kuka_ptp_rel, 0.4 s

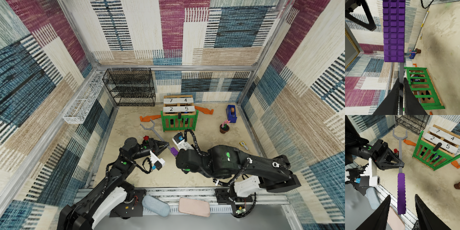R joints 86 82 101 -77 32 38, 115 1 329, 56 41 -72, 61 -79 1, 49. L joints -27 45 27 12 44 90, 200 74 259, 32 -94 -9, -12 5 -99, 7. Camera -124 30 897, 64 1 -77, -1 -100 -2

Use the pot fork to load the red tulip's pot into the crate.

R: GRIP(47.8)
L: PTP_REL {A1 -1.99, A2 2.45, A3 -1.04, A4 3.34, A5 -0.14, A6 0.51}
L: GRIP(0.0)
